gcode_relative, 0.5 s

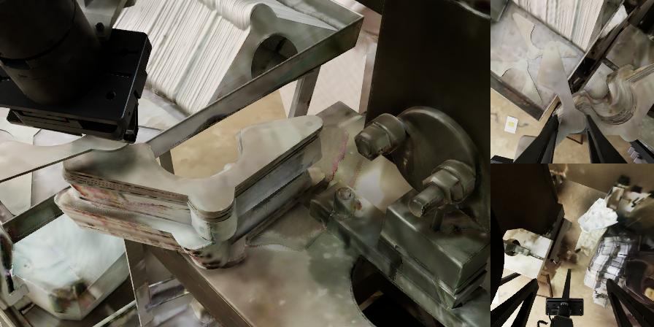R 279 -352 303, 47 1 -88, 1 -100 -1, 93. L 268 238 108, 39 8 -92, 26 -96 2, 39. Camera -26 -47 460, 62 34 -70, 49 -87 0

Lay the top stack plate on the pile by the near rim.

T2 G91 G1 X11.0 Y42.3 Z-9.0 A-0.7 B0.9 C19.7 S28.1
